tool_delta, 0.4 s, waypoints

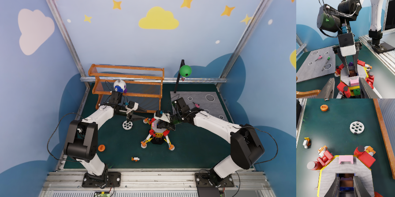R 86 737 407, -71 70 7, 8 -1 100, 21. L -9 654 424, 99 10 -12, -14 18 -97, 42. Camera 882, 2 77 64, 100 -2 0

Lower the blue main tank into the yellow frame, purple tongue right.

R498499501501499500490 L492504500501496493501
